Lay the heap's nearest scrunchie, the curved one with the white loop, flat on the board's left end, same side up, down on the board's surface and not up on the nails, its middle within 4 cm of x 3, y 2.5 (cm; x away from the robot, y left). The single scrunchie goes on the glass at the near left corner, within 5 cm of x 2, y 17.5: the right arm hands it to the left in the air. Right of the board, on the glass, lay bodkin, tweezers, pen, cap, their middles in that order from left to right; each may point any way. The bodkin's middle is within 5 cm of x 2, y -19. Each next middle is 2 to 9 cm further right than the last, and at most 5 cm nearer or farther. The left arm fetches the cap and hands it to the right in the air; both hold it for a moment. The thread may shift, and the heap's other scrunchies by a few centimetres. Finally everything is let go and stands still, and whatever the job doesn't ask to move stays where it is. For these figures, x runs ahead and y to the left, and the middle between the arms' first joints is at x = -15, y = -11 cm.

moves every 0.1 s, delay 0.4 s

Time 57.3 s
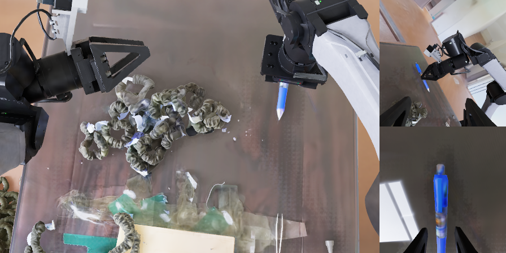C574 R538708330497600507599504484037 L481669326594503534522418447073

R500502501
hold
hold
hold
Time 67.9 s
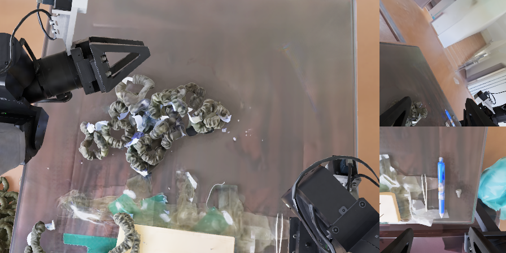C574 R544685258496600508599505491073 L481669326594503534522418447073

done
